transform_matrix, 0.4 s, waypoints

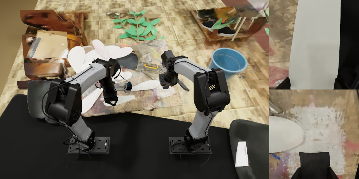R 341 -160 50, 13 5 -99, 13 -99 -3, 37. L 226 143 80, -18 -9 -98, -96 -19 20, 63. Camera -144 6 843, 50 2 -87, 1 -100 -2
right matrix: 0.982 0.133 0.133 0.341 0.128 -0.991 0.045 -0.160 0.138 -0.027 -0.990 0.050; gripper: 0.037
left matrix: 0.203 -0.962 -0.185 0.226 -0.978 -0.190 -0.088 0.143 0.050 0.198 -0.979 0.080; gripper: 0.063

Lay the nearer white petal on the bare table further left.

right matrix: 0.982 0.174 0.072 0.327 0.174 -0.985 0.006 -0.173 0.072 0.007 -0.997 0.028; gripper: 0.032
left matrix: 0.272 -0.962 -0.024 0.263 -0.962 -0.272 0.000 0.161 -0.007 0.023 -1.000 0.036; gripper: 0.052
